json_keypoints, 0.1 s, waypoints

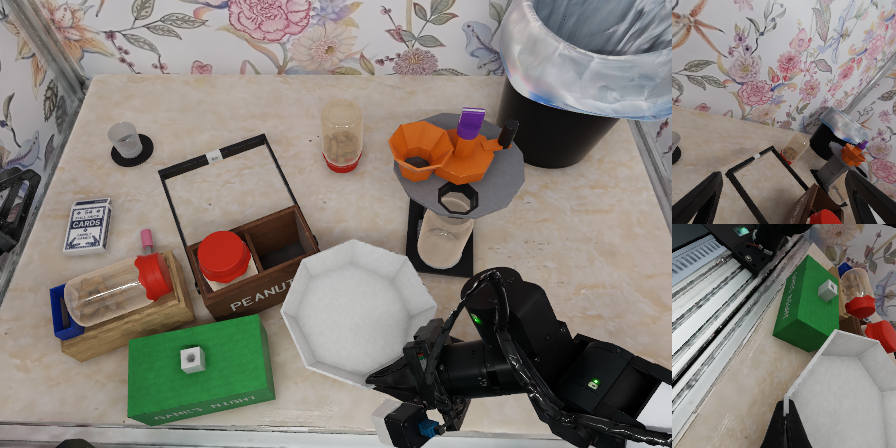R 127 -35 144, 0 83 -55, 77 36 53, 3. L 323 392 261, 86 -51 7, -46 -70 55, 92. Camera 3 -1 710, 51 3 -86, 3 -100 -2
{"right": {"points": [127.3, -135.1, 210.0, 118.1, -39.3, 137.4, 136.0, -31.0, 149.8]}, "left": {"points": [219.8, 452.5, 252.2, 297.4, 352.6, 291.3, 348.6, 431.0, 229.9]}}

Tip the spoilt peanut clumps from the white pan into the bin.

{"right": {"points": [123.3, -126.6, 178.5, 111.0, -37.0, 98.9, 125.7, -28.1, 109.1]}, "left": {"points": [219.3, 451.7, 253.0, 297.6, 352.0, 290.8, 348.1, 431.1, 230.6]}}
